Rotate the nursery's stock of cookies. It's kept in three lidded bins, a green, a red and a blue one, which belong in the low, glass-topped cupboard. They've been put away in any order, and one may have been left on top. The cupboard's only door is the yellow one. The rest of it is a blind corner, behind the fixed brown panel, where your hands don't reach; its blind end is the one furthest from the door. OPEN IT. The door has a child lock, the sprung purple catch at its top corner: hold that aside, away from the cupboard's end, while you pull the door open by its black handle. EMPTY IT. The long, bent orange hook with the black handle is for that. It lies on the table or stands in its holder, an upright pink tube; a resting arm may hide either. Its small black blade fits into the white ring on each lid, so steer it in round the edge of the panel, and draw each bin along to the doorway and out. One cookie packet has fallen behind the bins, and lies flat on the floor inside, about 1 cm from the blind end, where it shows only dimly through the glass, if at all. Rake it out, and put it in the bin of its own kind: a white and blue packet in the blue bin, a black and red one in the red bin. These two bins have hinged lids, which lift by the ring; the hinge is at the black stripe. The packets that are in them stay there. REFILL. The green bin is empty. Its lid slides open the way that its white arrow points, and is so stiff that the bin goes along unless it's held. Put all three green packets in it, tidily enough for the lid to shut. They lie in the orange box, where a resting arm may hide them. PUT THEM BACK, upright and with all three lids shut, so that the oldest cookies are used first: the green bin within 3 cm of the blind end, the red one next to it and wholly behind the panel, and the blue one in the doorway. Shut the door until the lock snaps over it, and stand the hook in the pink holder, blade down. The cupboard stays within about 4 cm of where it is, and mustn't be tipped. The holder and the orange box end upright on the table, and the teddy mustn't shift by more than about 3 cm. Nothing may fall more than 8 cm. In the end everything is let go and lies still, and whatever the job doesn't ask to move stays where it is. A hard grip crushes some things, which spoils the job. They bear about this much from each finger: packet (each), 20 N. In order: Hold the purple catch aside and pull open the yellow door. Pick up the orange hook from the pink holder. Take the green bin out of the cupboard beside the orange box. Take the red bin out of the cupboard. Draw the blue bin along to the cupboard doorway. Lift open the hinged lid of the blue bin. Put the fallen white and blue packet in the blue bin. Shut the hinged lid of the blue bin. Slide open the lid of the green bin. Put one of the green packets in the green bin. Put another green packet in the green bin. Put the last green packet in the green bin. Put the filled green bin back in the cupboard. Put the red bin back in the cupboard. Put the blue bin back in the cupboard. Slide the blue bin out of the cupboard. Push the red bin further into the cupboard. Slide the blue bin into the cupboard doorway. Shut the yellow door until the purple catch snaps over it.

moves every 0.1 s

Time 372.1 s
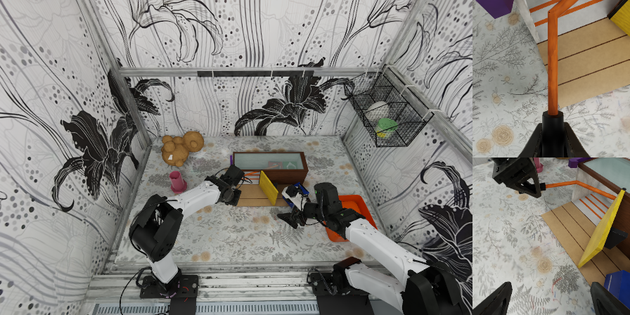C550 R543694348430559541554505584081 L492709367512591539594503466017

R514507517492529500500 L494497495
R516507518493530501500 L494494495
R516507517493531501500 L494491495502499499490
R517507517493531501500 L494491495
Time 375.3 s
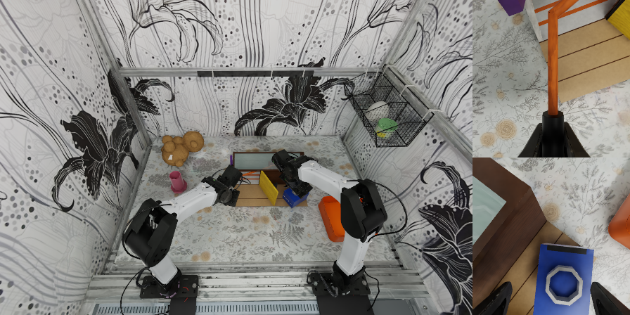C550 R566704379535588532558506419082 L490706366513590541594502466017

R518502495495511493500
R516501493496507493500
R514501492497505493500
R513501494497503494500
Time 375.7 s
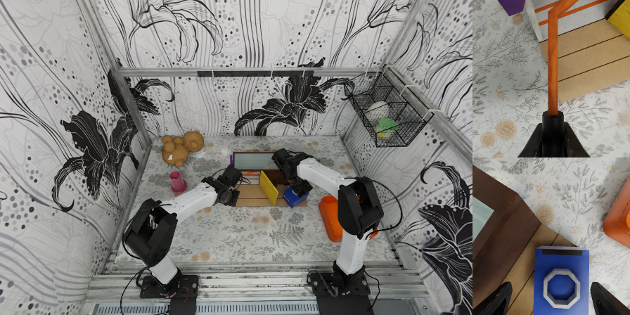C550 R567705379537589528554504416082 L490706366513590541594502466017

R513501495498503494500
R512501495498502494500
R511501496498502494500
R508501497498501496500
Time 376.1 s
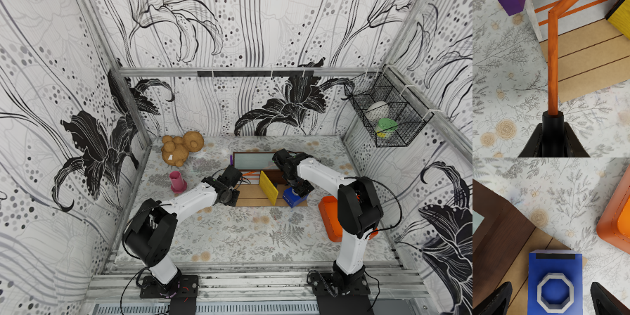C550 R569704378540588527553502415082 L490706366513590541594502466017

R505501498499501497500
R502500499
hold
hold
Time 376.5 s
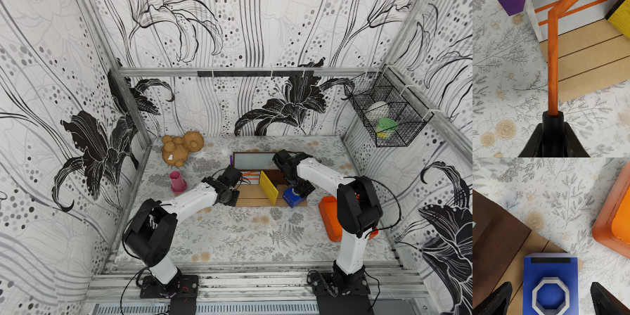C550 R571705378543587525552499414082 L490706366513590541594502466017

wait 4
R498504503501499501500 L497500499
R497507505502499502500 L494500499500498500490
R497517506502499502500 L486500495500495500490
R498528505 L480498492500493500490
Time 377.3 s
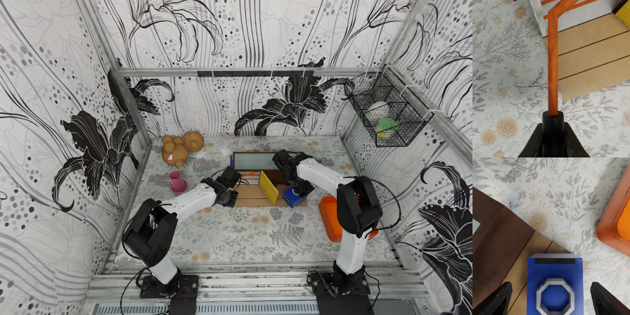C550 R570706379542587527552502414082 L488708365511591539595502468017

R499532501 L482496488500490499490
R500530500499498500500 L486494486501488499490
R500520500 L488496484500486499490
R500513500500499500500 L489498482500486500490
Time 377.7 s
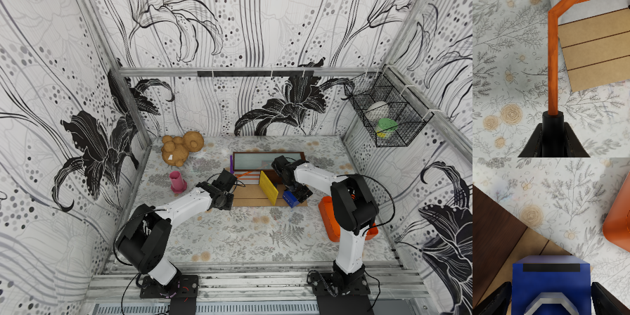C550 R571714378543587526552500414082 L484708361509591540598500478017

R500508500 L489499481500486500490
R500506500 L488499481500487501490
R500505500499499500477 L487500481500487502490
R500505499499499500477 L486501481500487502490
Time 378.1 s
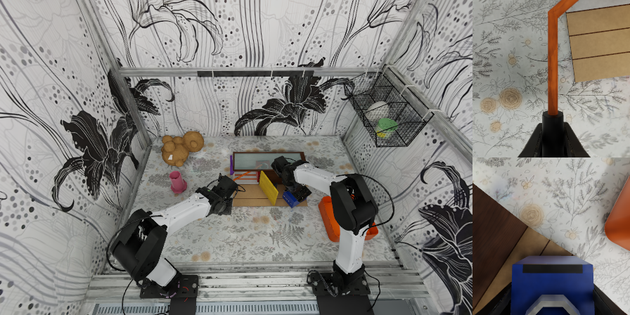C550 R571715378543587526552500414069 L483709356506591541599499488017

R501497498499498500487 L484502477500487502490
R502490496498498499491 L482502474499487503490
R500483483498494500491 L480501470499489503490
R498476470499490500491 L478501467499490503490
